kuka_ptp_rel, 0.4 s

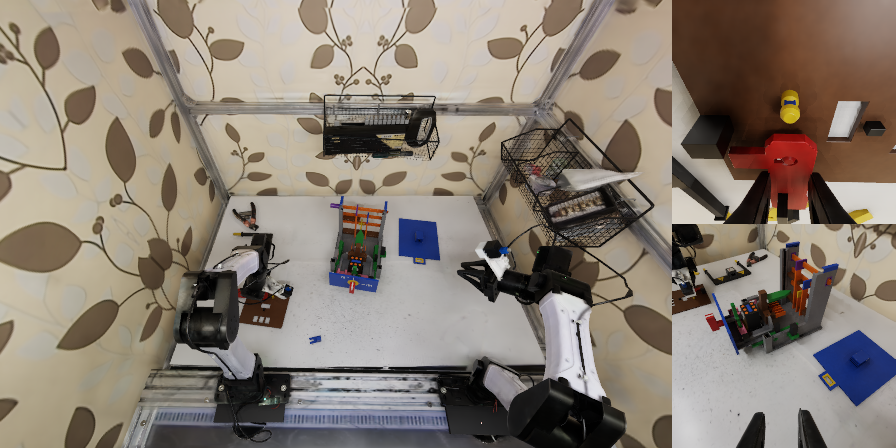R joints -26 60 53 -59 -62 -63, 245 -262 241, 57 70 -43, 78 -63 0, 20. L joints -1 95 53 -45 -15 98, 274 347 30, 3 25 -97, -99 13 0, 27. Camera -127 70 889, 63 1 -78, 1 -100 -1

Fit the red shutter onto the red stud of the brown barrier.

R: GRIP(21.1)
L: PTP_REL {A1 -0.05, A2 0.77, A3 -0.81, A4 1.41, A5 -0.06, A6 -0.65}
L: GRIP(0.0)
